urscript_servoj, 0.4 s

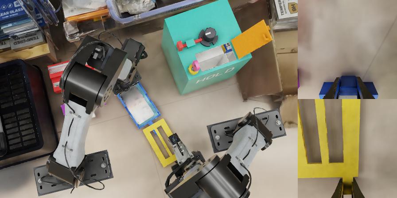R joints 117 130 26 11 13 101, -50 -73 16, 21 6 -98, 28 -96 0, 14. L joints -39 135 55 -9 -3 -58, 254 58 20, 6 2 -100, 34 -94 0, 28. Camera -8 36 1157, 16 -4 -99, -23 -97 0
servoj([2.0434, 2.2663, 0.4610, 0.1943, 0.2185, 1.7633]) # right
rq_move(217) # right
servoj([-0.6757, 2.3526, 0.9682, -0.1519, -0.0486, -1.0157]) # left
rq_move(179) # left

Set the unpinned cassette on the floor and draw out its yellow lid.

servoj([2.0391, 2.2619, 0.4564, 0.1939, 0.1995, 1.7568]) # right
rq_move(231) # right
rq_move(255) # left
